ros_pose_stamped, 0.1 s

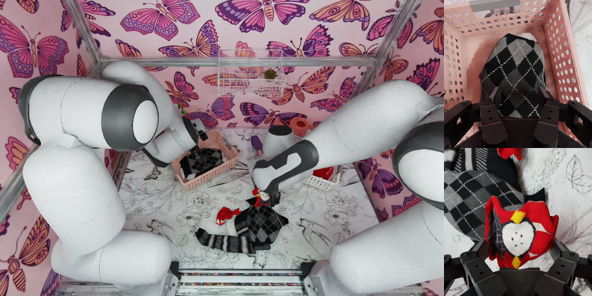R 289 -116 85, -14 -2 -99, 97 20 -15, 79. L 482 163 94, 14 -31 -94, -92 -40 0, 50. Camera -136 61 890, 64 1 -77, 1 -100 0
right_pose: {position: {x: 0.2893, y: -0.1161, z: 0.0848}, orientation: {x: -0.629, y: -0.774, z: 0.054, w: 0.049}}
right_gripper: {position: 0.0794}
left_pose: {position: {x: 0.4823, y: 0.1630, z: 0.0942}, orientation: {x: 0.824, y: -0.540, z: 0.146, w: 0.095}}
left_gripper: {position: 0.0500}

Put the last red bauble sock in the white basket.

right_pose: {position: {x: 0.2883, y: -0.1192, z: 0.1122}, orientation: {x: -0.629, y: -0.775, z: 0.047, w: 0.046}}
right_gripper: {position: 0.0394}
left_pose: {position: {x: 0.4823, y: 0.1631, z: 0.1053}, orientation: {x: 0.824, y: -0.540, z: 0.145, w: 0.095}}
left_gripper: {position: 0.0498}
